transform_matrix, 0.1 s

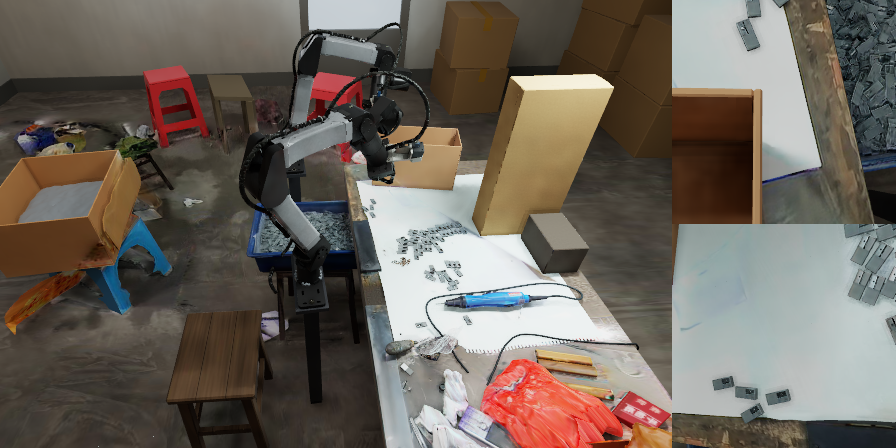R 240 -162 473, 45 33 -83, -8 -91 -40, 42. L 279 186 427, -20 -55 -81, -97 25 7, 45. Camera -40 -1077 1091, 11 76 -64, 99 -15 0
right matrix: 0.887 -0.085 0.454 0.240 -0.254 -0.910 0.327 -0.162 0.385 -0.405 -0.829 0.473; gripper: 0.042
left matrix: -0.159 -0.967 -0.201 0.279 -0.798 0.245 -0.551 0.186 0.581 0.073 -0.810 0.427; gripper: 0.045

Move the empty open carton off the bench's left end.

right matrix: 0.887 -0.086 0.454 0.240 -0.255 -0.910 0.327 -0.162 0.385 -0.406 -0.829 0.473
left matrix: -0.194 -0.969 -0.153 0.285 -0.794 0.247 -0.556 0.186 0.577 0.014 -0.817 0.400
